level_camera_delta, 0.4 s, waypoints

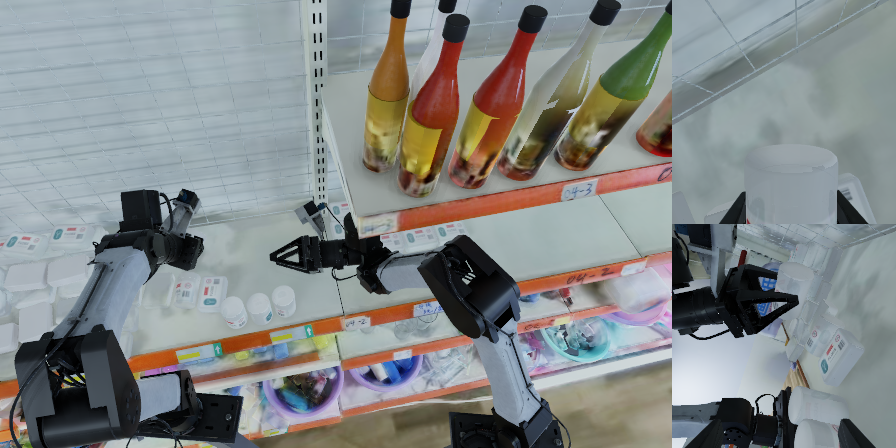R -105 759 414, -99 8 -8, 5 93 36, 72. L -300 765 447, 8 84 53, 95 10 -29, 48. Camera 885, 2 83 55, 100 -2 0

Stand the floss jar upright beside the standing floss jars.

R489469513498500514501 L565477476505517484457
